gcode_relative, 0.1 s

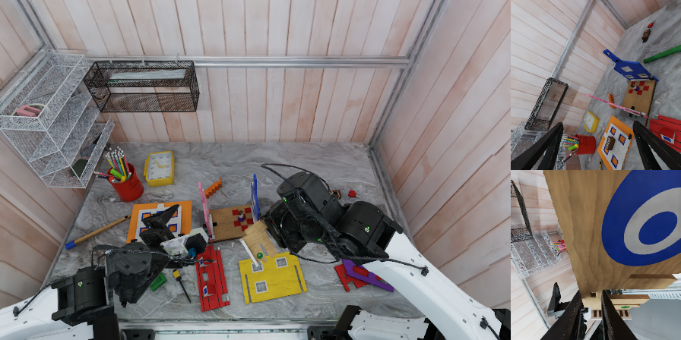R 182 -95 320, 46 50 -73, -56 -48 -68, 25. L 203 101 280, 88 -41 -25, -43 -43 -79, 93. Camera -124 -62 877, 64 -1 -77, -1 -100 0

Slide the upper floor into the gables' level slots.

T1 G91 G1 X7.3 Y9.6 Z15.7 A2.0 B-2.8 C0.0 S13.3
T2 G91 G1 X1.5 Y0.4 Z12.0 A1.3 B-2.6 C-1.2 S93.6
